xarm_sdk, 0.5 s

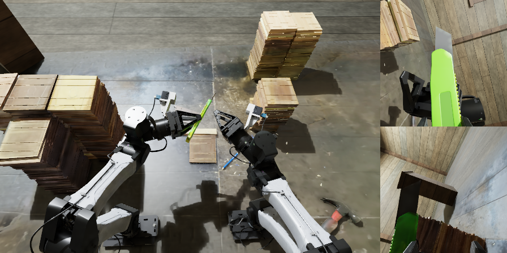R 289 -99 283, 82 57 5, 24 -26 -94, 51. L 259 -24 314, 22 -97 1, -27 -5 96, 33. Camera -117 9 875, 53 -2 -85, -5 -100 -1
right.set_servo_cartesian([288.6, -98.8, 282.8, -86.7, -20.2, -56.4])
right.set_gripper_position(457)
left.set_servo_cartesian([259.0, -24.2, 314.0, 89.4, -16.2, 13.2])
left.set_gripper_position(297)

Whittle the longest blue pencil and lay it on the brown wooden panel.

right.set_servo_cartesian([324.3, -120.5, 211.8, -121.5, -49.9, -33.5])
right.set_gripper_position(466)
left.set_servo_cartesian([264.1, -22.2, 312.6, 89.1, -15.8, 14.6])
left.set_gripper_position(0)
